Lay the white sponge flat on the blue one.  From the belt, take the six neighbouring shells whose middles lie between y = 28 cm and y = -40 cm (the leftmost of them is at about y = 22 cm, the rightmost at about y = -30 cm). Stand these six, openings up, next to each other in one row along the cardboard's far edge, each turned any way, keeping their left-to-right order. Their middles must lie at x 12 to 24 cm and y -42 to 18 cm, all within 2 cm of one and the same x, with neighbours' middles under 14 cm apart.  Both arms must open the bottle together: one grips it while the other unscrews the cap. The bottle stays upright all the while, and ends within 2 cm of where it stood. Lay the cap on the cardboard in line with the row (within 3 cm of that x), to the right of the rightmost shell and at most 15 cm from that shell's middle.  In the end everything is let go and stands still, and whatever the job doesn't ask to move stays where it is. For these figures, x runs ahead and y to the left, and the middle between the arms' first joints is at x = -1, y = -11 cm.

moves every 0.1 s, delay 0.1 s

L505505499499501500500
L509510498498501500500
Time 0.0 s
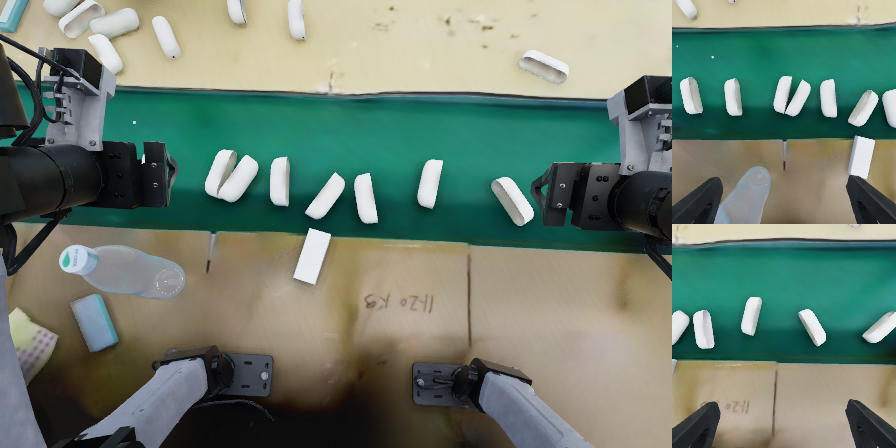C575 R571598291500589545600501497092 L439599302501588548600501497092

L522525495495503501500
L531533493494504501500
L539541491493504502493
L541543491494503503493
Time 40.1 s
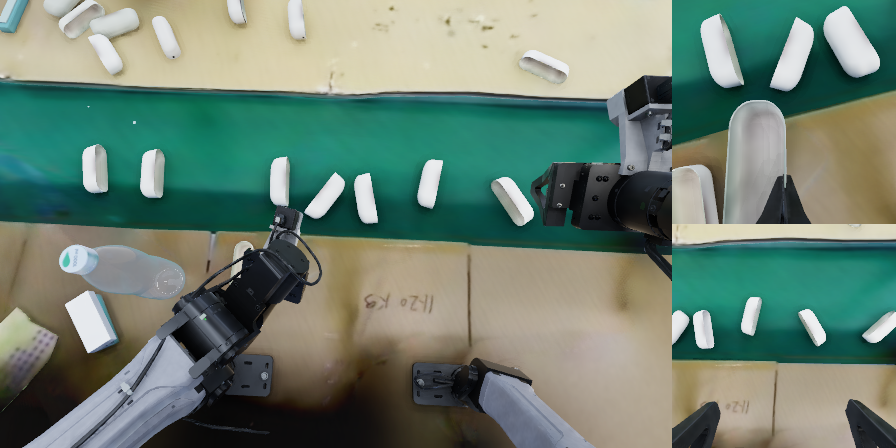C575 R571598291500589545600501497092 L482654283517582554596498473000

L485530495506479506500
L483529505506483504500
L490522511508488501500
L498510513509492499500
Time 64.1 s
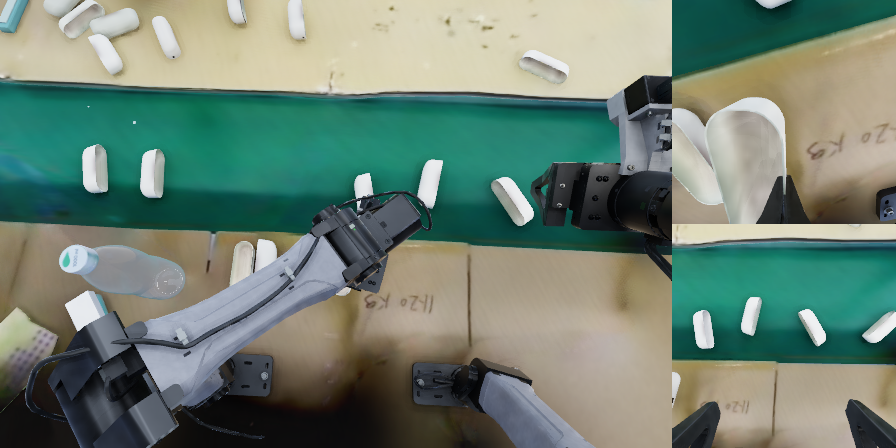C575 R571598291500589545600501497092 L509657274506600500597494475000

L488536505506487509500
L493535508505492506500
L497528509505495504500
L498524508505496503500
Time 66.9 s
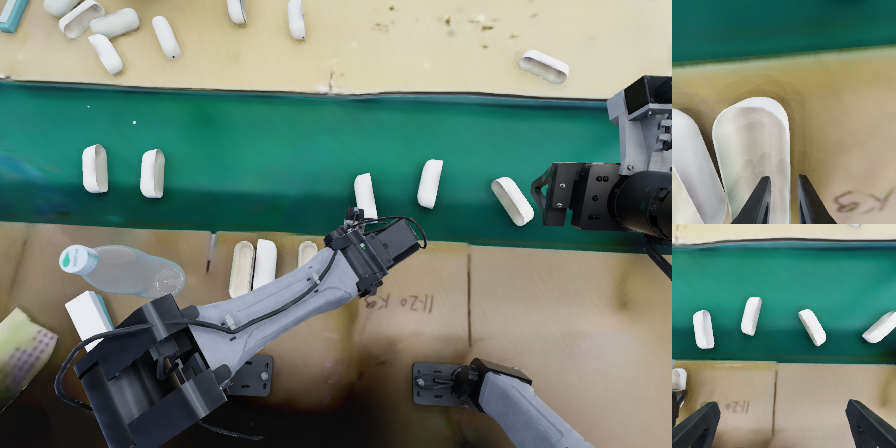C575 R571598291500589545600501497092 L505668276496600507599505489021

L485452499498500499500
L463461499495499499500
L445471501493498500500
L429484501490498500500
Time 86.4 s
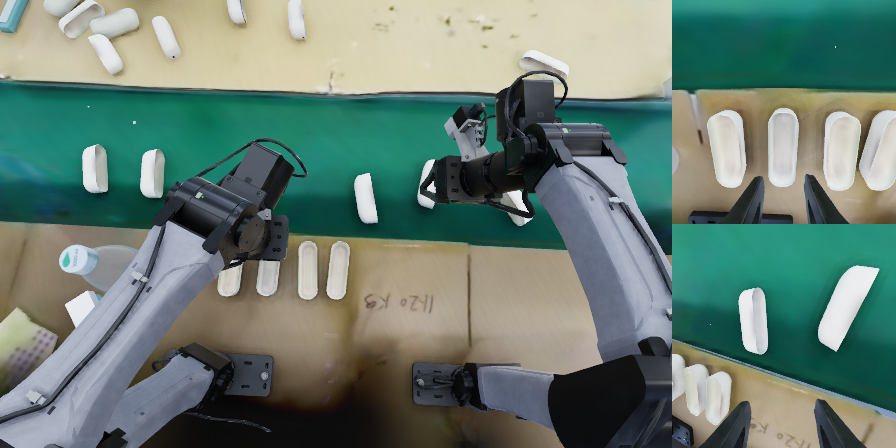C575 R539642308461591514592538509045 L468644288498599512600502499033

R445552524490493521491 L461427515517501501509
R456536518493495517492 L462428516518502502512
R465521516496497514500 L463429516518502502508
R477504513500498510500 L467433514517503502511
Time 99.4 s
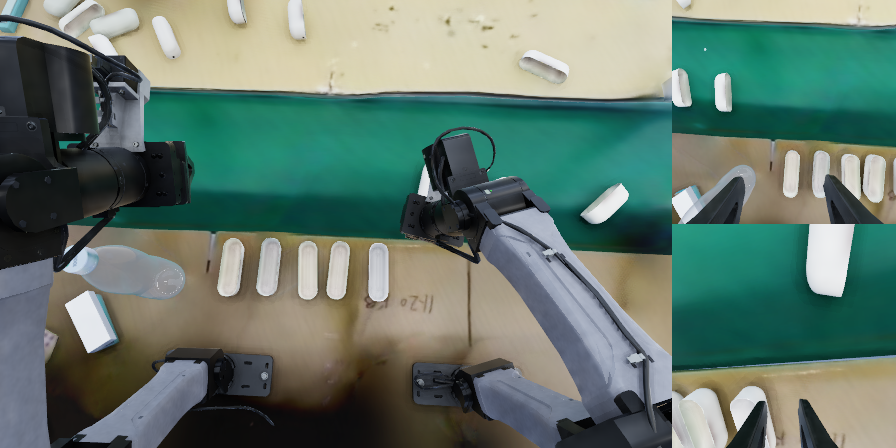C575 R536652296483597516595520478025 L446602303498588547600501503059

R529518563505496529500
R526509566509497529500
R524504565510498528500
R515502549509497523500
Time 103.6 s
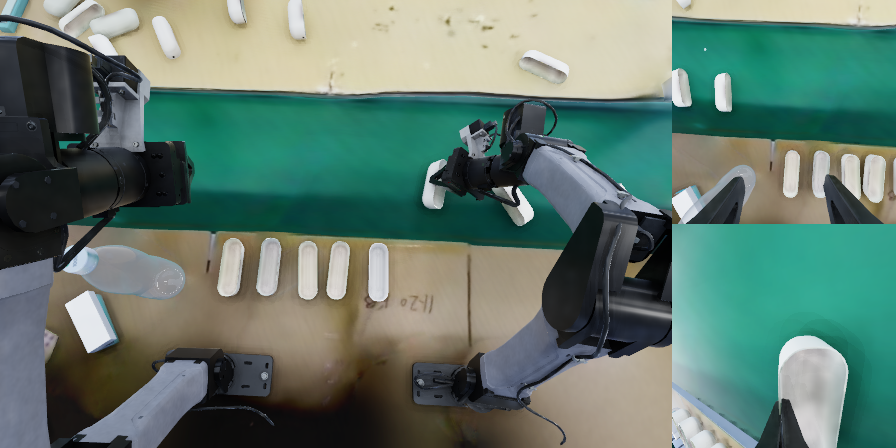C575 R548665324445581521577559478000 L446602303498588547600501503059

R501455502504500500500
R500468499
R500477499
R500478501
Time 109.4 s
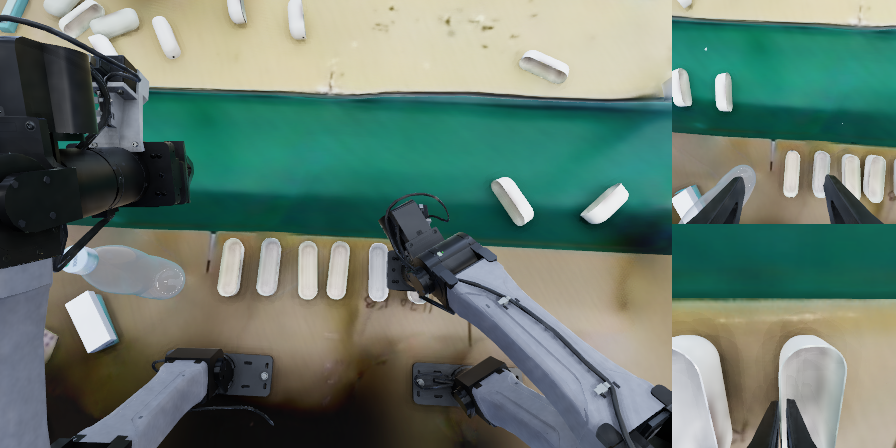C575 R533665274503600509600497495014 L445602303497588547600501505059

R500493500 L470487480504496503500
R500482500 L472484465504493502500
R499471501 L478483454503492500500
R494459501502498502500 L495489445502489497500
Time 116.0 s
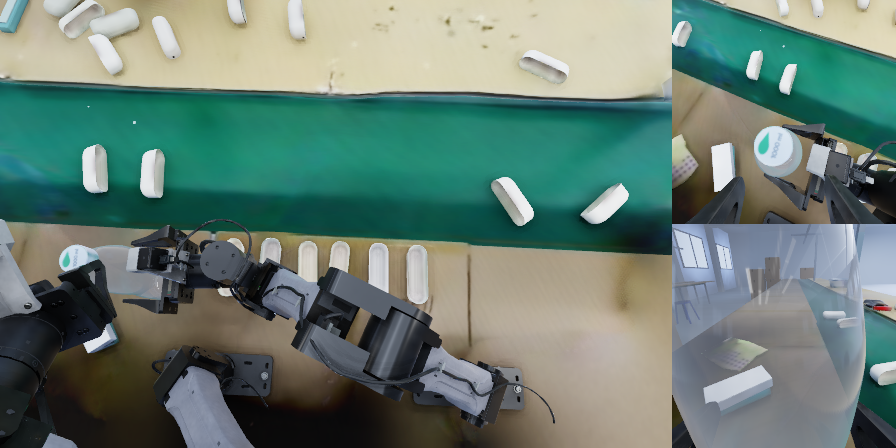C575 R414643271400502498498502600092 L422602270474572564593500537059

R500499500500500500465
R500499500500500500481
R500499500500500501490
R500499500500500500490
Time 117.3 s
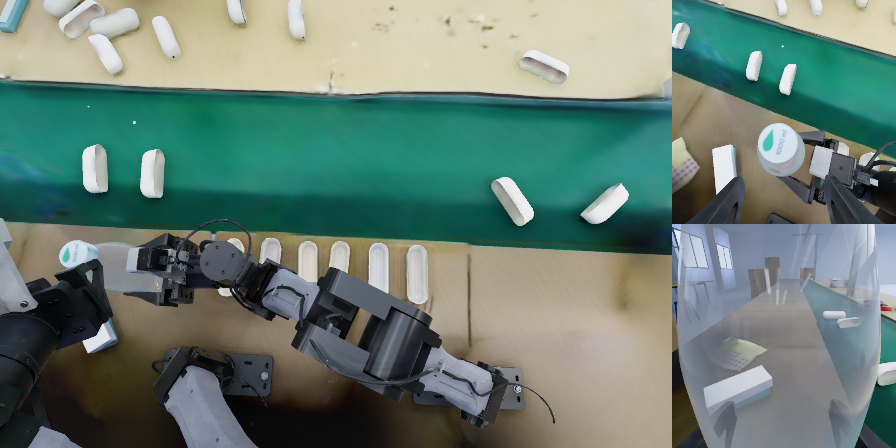C575 R414643271400502498498502600067 L420602270476573565594500534059

L499518519501539499500
L503519520502543499500
L506516518503540500500
L508511515505537501500
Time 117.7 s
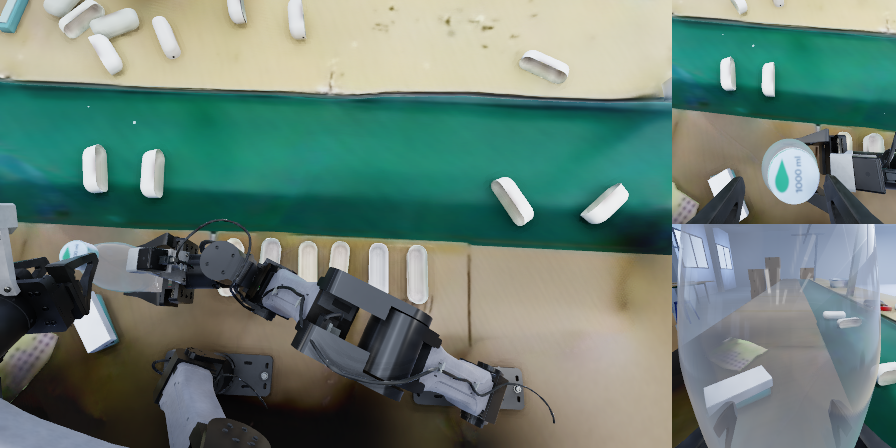C575 R414643271400502498498502600067 L415609276499575566600498503059

L510503509506526501500
L511497504505517502500
L510495501504510502500
L510495500504506500500
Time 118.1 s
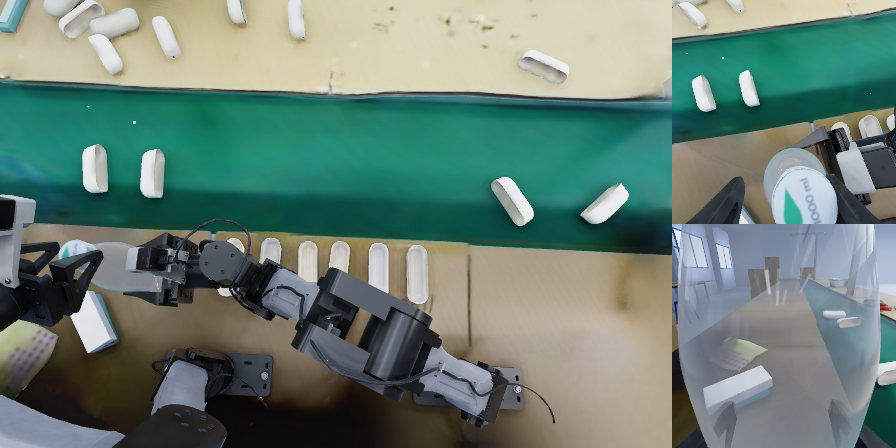C575 R414643271400502498498502600067 L415612278514574566598499480059

L509495500503504498500
L509496500503503497500
L509496500502502496500
L507498500501501496500
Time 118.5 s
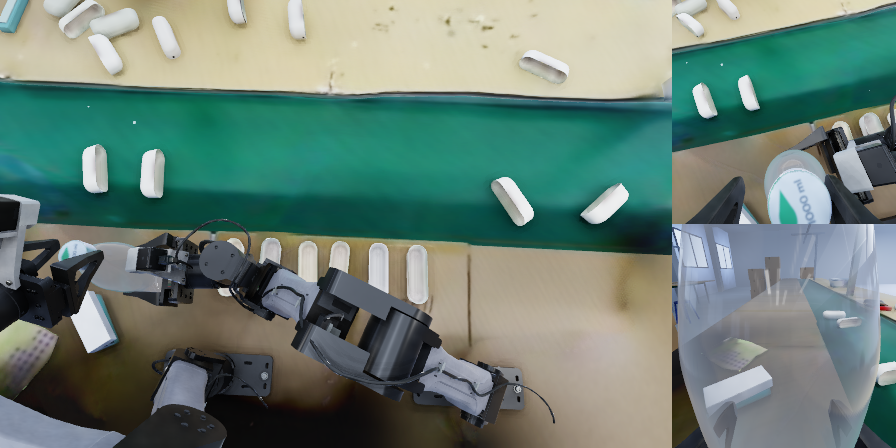C575 R414643271400502498498502600067 L417611278516573567597502475059

L504499500501500497465
L502500500500499498465
L500500499500499499481
L498500500500499501491
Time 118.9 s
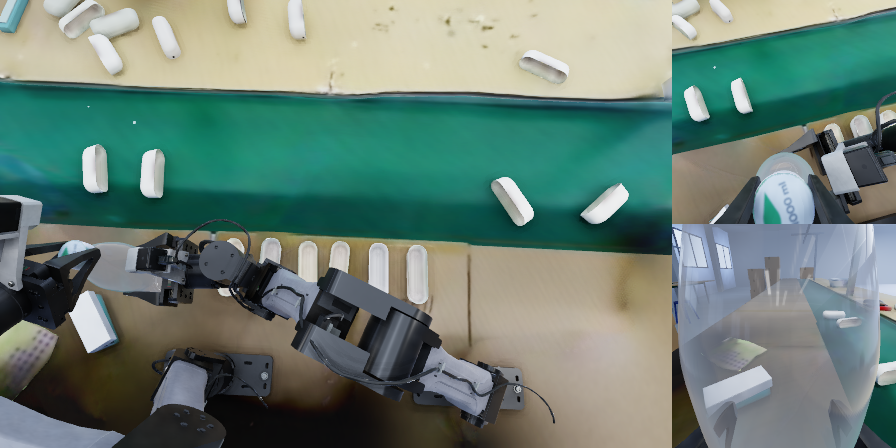C575 R414643271400502498498502600067 L418610278519572567597499474035

L498500500500499501491
L498500500500499500490
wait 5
L498502500500496501490
L498503500500493501490
L498504500500484500490
L498504500500476500490
L498504500499470500490
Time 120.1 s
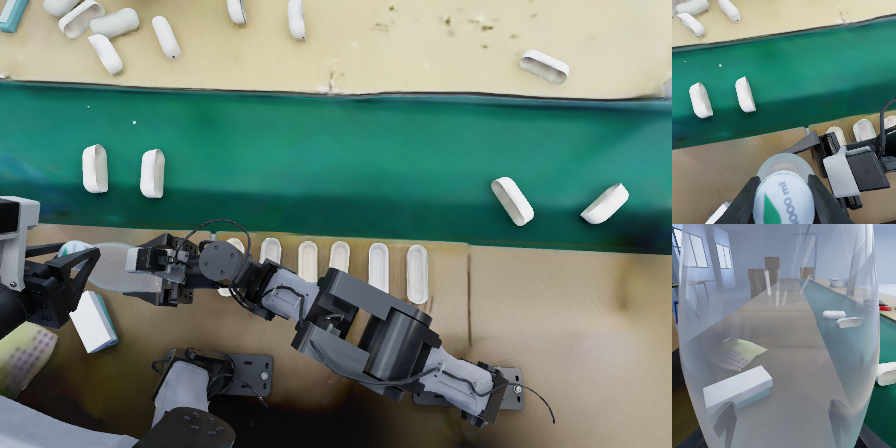C575 R414643271400502498498502600067 L418610278513571569598499482035

L497504500499467499490
L495504500499465498490
L494504500499463497490
L494505499499462496490
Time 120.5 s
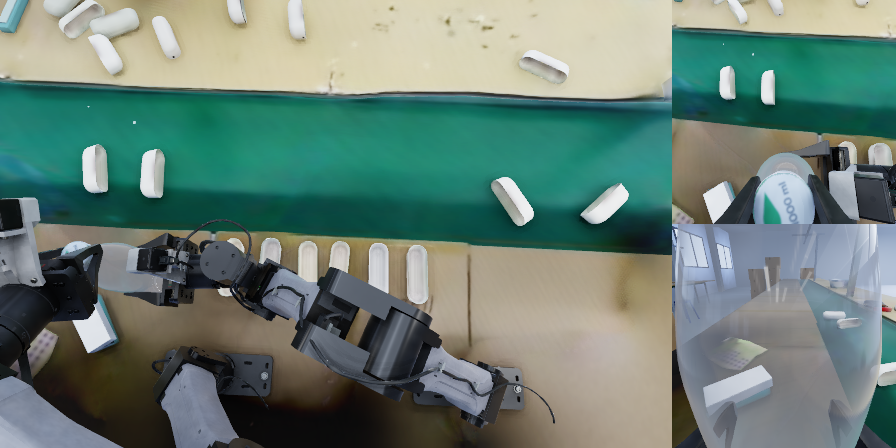C575 R414643271400502498498501600067 L418610279491572569599502511035

L493505498500460496490
L492506496501459496490
R499500498 L491506495501458497490
R499500497 L491506493502457497490
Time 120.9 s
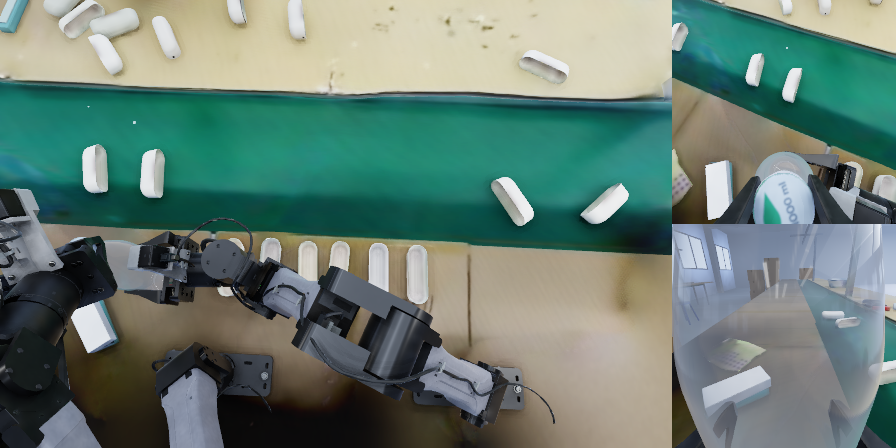C575 R414643271400502498498503600067 L417610280469573562591503542035

R499500497 L491506492502457497490
R499501497 L492504491503456498490
R499500497 L492504491502456498490
R499500497 L493503490502456498490
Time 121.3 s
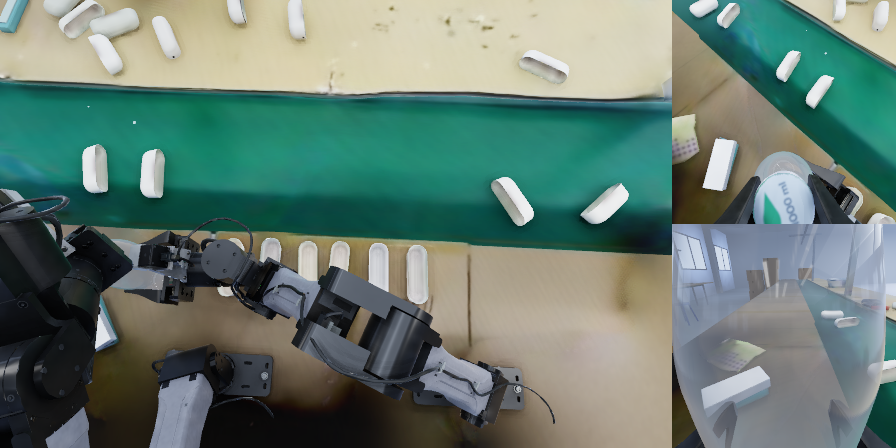C575 R414643272400502499499503600067 L415610280450572548571503570035

R499500497 L493502490503457499490
R499500497 L494501490504462500490
R499500497 L495501491504468501490
R499500497 L496501492504478501490
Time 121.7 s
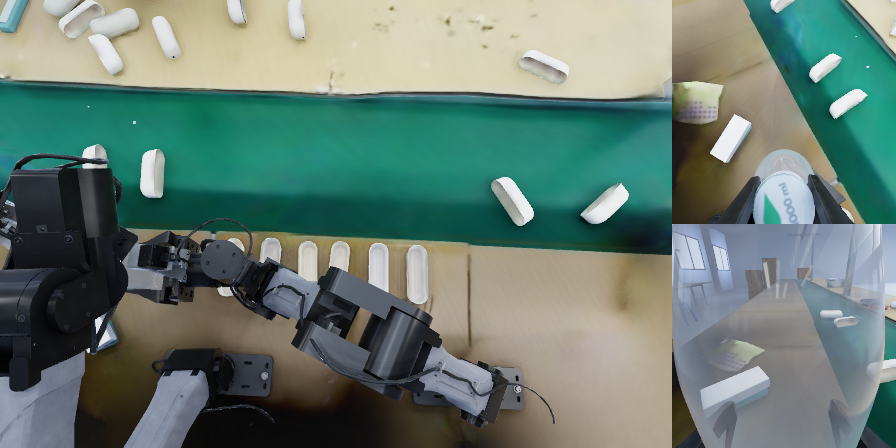C575 R414643272400502499500503600067 L414610279438573527543503590035

R500500498 L497502494503486501490
L498499496502492502490
L499495499501495502490
L499490500500497502490
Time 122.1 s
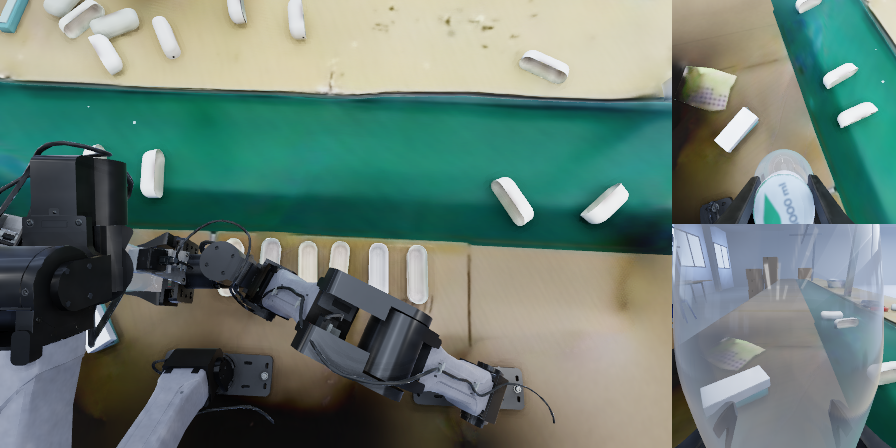C575 R414643271400502499499501600067 L413610277435573520530500595035

L499485501
L499480501501501503490
L499477501501503503490
L499479501501506503490
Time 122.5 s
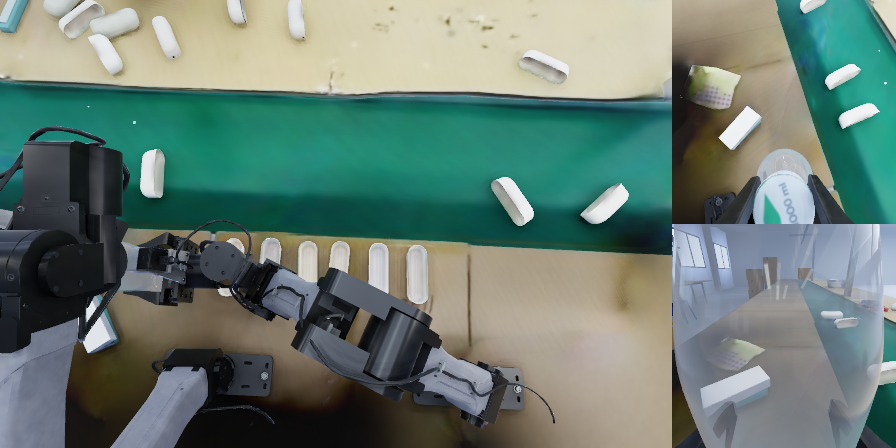C575 R414643271400502499499501600067 L413606277435574518528501596035

L499483501499508503490
L497489499497506505490
L496491498497504506490
L495492497498502506490
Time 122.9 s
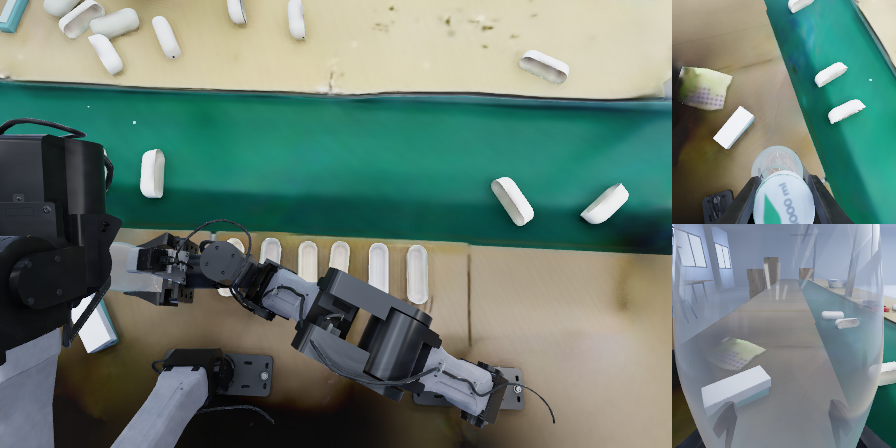C575 R414643271400502499499501600067 L414603278439576523533498594035

L495492497498502506490
L494492497499501507490
L494492497499501507490
L494492497499501507490
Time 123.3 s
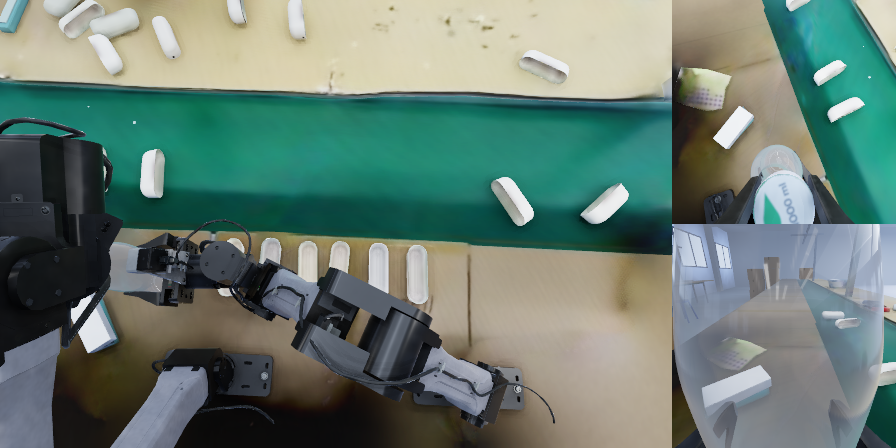C575 R414643271400502498498501600067 L414603279439576523535499594035

L494493496499500506490
L495494497500500505490
L497495498501499503490
L499497498
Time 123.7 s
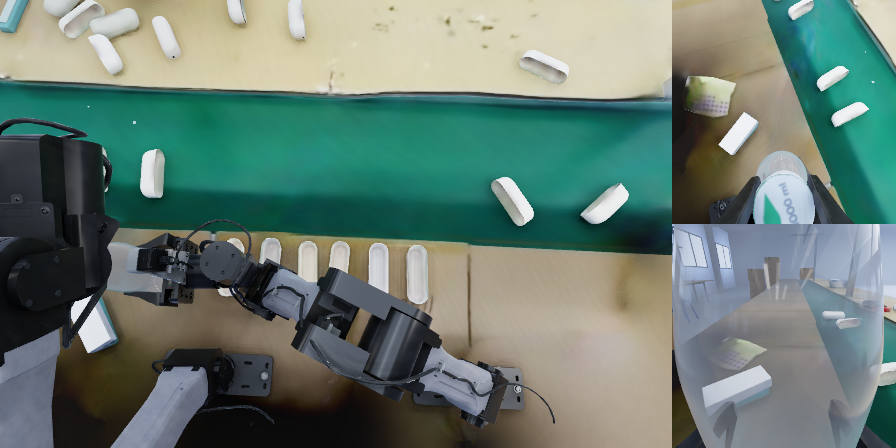C575 R414643271400502498498501600067 L413602278436573523535501594035

L500499499
hold
hold
hold
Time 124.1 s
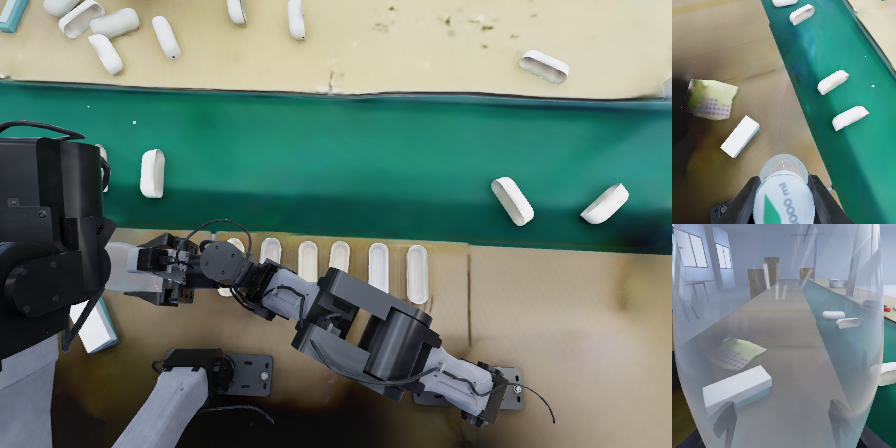C575 R414643271400502498498501600067 L412601278435572523534501594035

hold
R500500500500500500526
R500500500500500500526
R500500501501500501518
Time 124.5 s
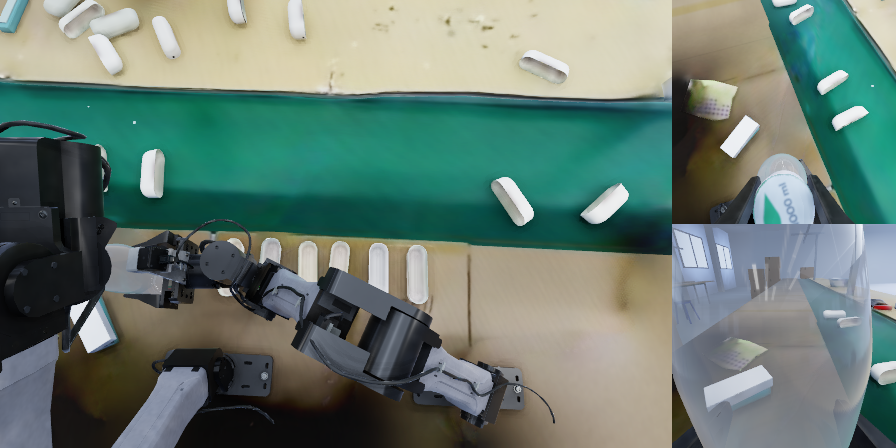C575 R414644270400502498498503600083 L412601278435572523535501594035

R500498502
R500498502
R499498501
R499498501
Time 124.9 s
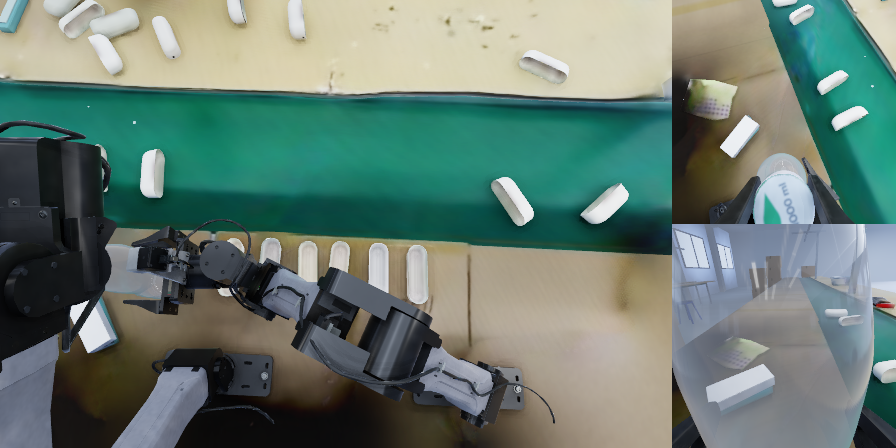C575 R414644270400503497497504600091 L412601278435572523534501594035

R499498501
R503498502
R507498502
R518499502 L504501502499505500490
R529500500 L507501504499509500490
R543495505501503499500 L517501508499519500490
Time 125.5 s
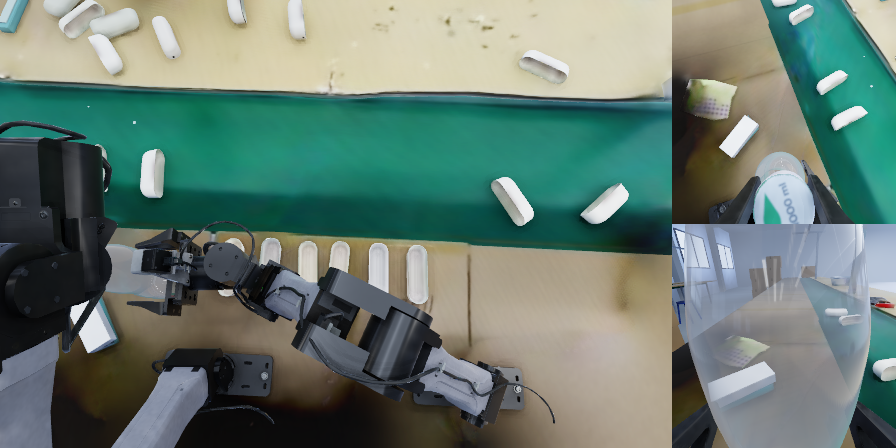C575 R416646270400504497497504600091 L413601278435572524535501594035

R550483510501506500500 L524502512499528500490
R560475519500514496500 L532503518499537500490
R566475525500520492500 L536503523499542500490
R574481533497528485500 L542505526498545500490
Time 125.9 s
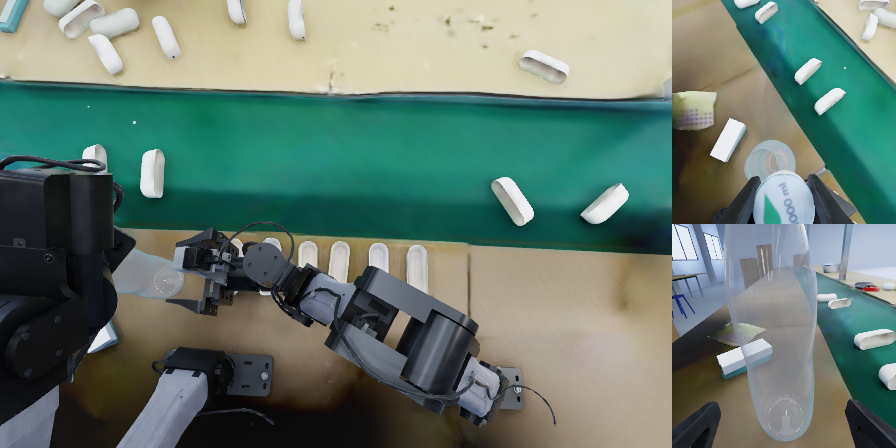C575 R433645271401510504504506600091 L421601279444572540558500581035

R579491541495534479500 L547506528498546501490
R584504545492538473500 L558512525498544501490
R588515546489540469500 L566517521499542501490
R593525542486539468500 L574522515499537500490
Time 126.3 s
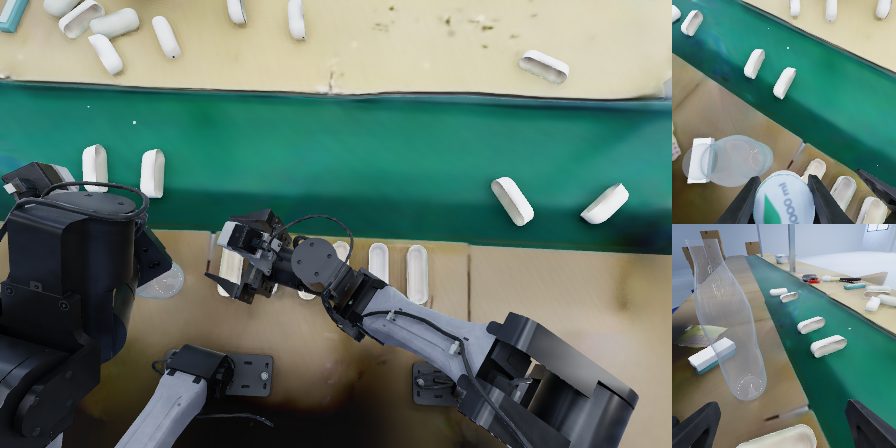C575 R456632281408520533535506594092 L436603283466574558588503548035

R598532536483538467500 L576525510499532500490
R603535527479536470500 L577525508500527499490
R605535519477534474500 L574525507501522499490
R606529512477532479500 L575527509500521499490
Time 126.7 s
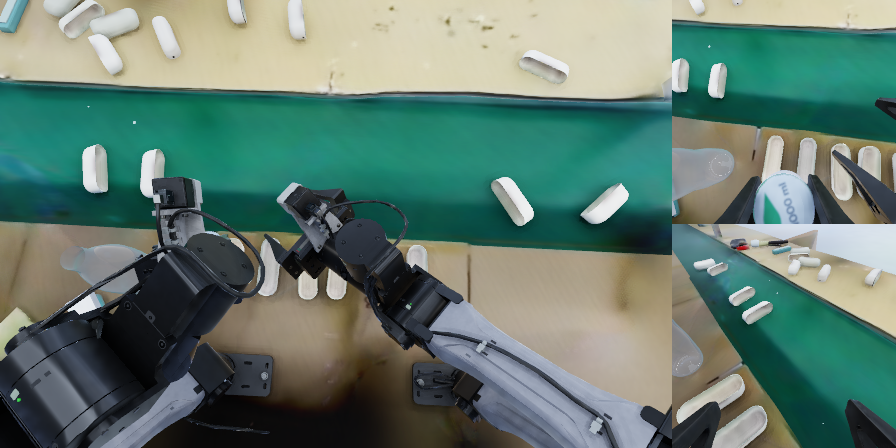C575 R483630292432543559567504574092 L462611281492576564600505506035

R605524508477531482500 L577528510500521499490
R603519504477530484500 L579527510500522498490
R600514503477528486500 L584527508500524497490
R597508501478527488500 L587527506499527496490
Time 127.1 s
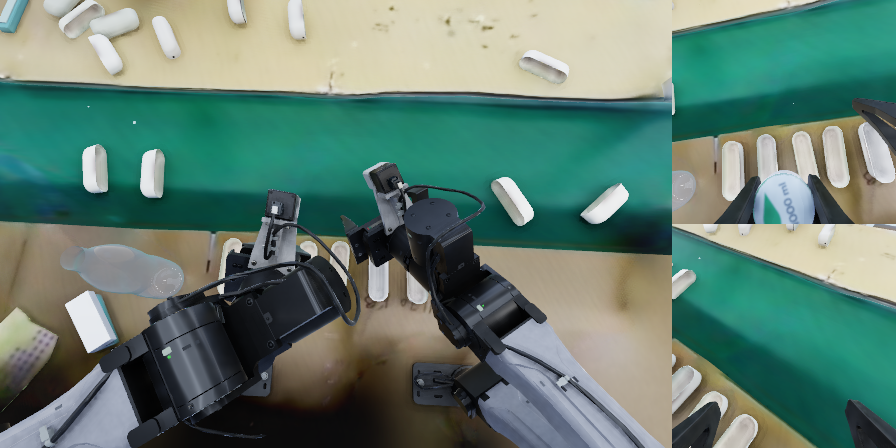C575 R515633297460562568588505547092 L485621281504579561598509482035

R595505498478526489500 L589528504498530496490
R591505490479524492500 L590529503498531497490
R587504485480522494500 L592530501498533497490
R585506478480521497500 L593529500498534497490
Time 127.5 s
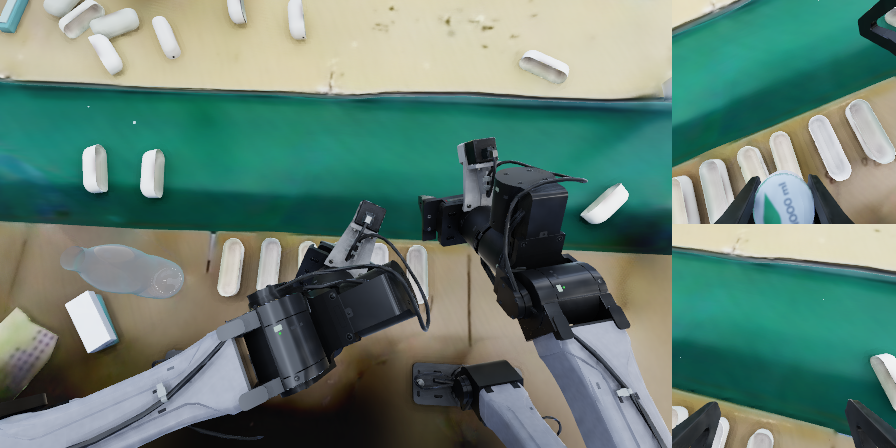C575 R547630301489575566599503513092 L509631280518581555590509457035

R582505473481521500500 L595525500497534495490
R580505471482521502500 L598519501498534494490
R577504470483521504500 L600516500498535492490
R575503471485521505500 L600517498498536492490
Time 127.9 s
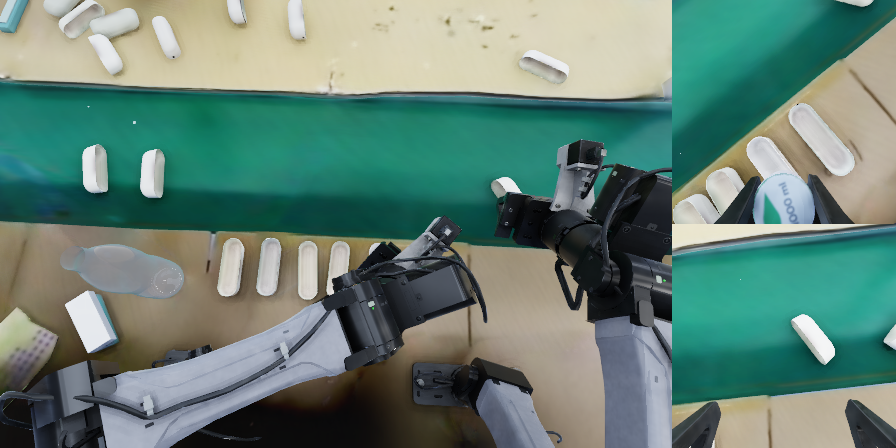C575 R578629295509582556598502481092 L533643278530585542573508432035

R575502472486521505500 L598520497497536493490
R567502475487519505500 L589523496498534494490
R561502478488517506500 L580526495498531494490
R541503482490512506500 L557533494499524495490
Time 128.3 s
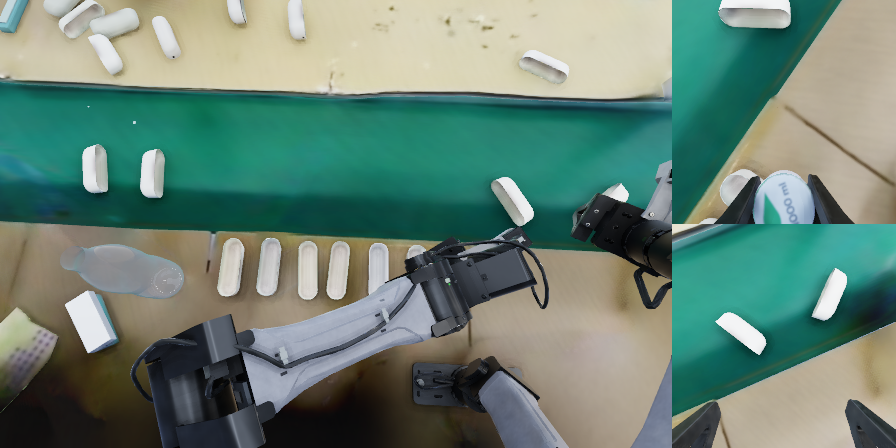C575 R605627288521588543589501454092 L558651276541587528551503414035

R527504485491508505500 L542537495499518495490
R509506488493503505500 L527539496500513495490
R501506491493501504500 L521538498500509494490
R498507492494500504500 L516536498500507495490
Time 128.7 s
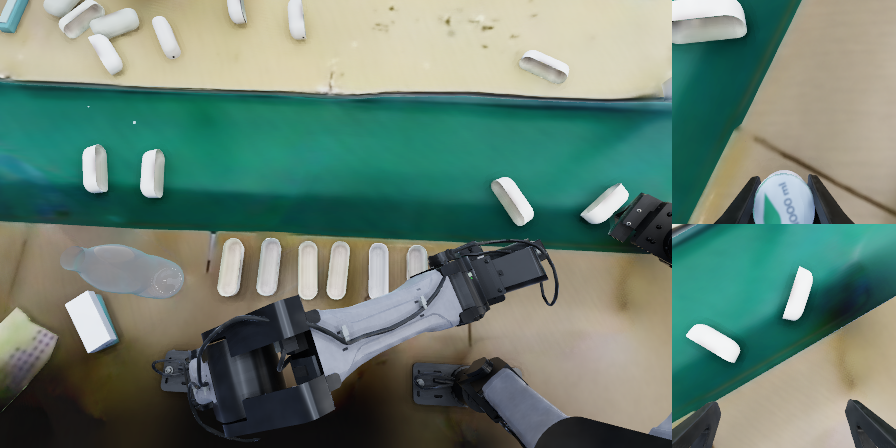C575 R615626286523589538584501446092 L567661275545587521539502408035

R497507493494500504500 L512534497500506496490
R498507493495500503500 L512527498500505496490
R498506493495500503500 L510521497500505496490
R498505494496501503500 L510516497500505497490
